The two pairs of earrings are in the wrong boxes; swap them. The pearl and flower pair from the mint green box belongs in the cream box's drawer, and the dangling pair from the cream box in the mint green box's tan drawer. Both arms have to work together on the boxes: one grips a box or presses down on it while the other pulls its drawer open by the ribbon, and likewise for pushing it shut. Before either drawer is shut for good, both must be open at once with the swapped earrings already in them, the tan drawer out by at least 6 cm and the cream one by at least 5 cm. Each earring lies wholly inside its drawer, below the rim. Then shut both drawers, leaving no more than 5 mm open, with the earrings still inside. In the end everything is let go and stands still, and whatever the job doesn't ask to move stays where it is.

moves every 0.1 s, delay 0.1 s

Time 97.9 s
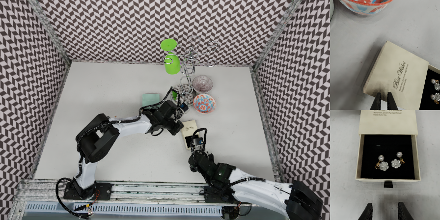C561 R545733322484574565597501523030 L530728356565573522556473422009

R496503516503502501500 L484537481491503510500
R495501518 L484536482491502510500
R493500520 L485535481491503510500
R491498524 L486534481491503510500
R487494529503498502500 L486534482491503510500
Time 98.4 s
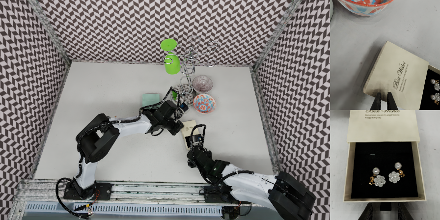C561 R545736328488575565598499519030 L530728356565573521556473422009

R485493529503497502500 L486534482491502510500
R485494527502497502500 L486535482491502510500
R487494522502497502500 L486534482491502510500
R488494519502497502500 L485534482491502510500
R490494517502497502500 L485534482491502510500
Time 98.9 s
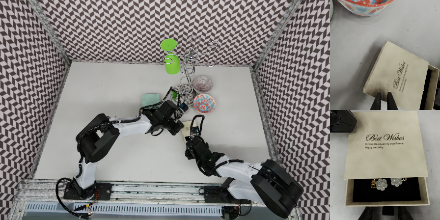C561 R543736336487575565598500519030 L530728356565573521556473422009

R491494516502498502500 L485534482491502510500
R492494513503498502500 L486534482491502510500
R492495511503499501500 L485535482491502510500
R493495512 L485534482491502510500
R494495513 L485534482491502510500
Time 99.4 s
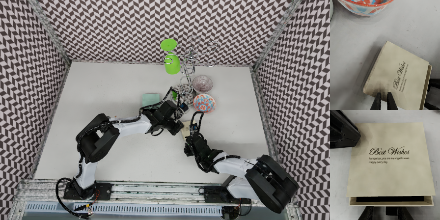C561 R541736340486574565598501521030 L530728356565573521556473422009

R495495511 L485534482491502510500
R496495508 L485534482491502510500
R496494506 L485534482491502510500
R496493506502499502500 L486534482491502510500
R496493506 L485535482491502510500
